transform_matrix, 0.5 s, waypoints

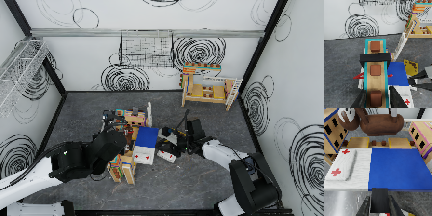R 279 -59 135, 14 88 -46, 99 -16 1, 24. L 236 101 321, 87 -11 -47, -13 -99 0, 32. Camera -131 -49 897, 64 -2 -77, -1 -100 1
right matrix: 0.065 0.988 0.142 0.279 0.458 -0.156 0.875 -0.059 0.887 0.008 -0.462 0.135; gripper: 0.024
left matrix: 0.469 -0.128 0.874 0.236 -0.060 -0.992 -0.113 0.101 0.881 0.001 -0.472 0.321; gripper: 0.032

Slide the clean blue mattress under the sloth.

right matrix: 0.067 0.988 0.140 0.284 0.465 -0.155 0.872 -0.034 0.883 0.007 -0.470 0.135; gripper: 0.000
left matrix: 0.466 -0.118 0.877 0.236 -0.054 -0.993 -0.105 0.101 0.883 0.001 -0.470 0.321; gripper: 0.000
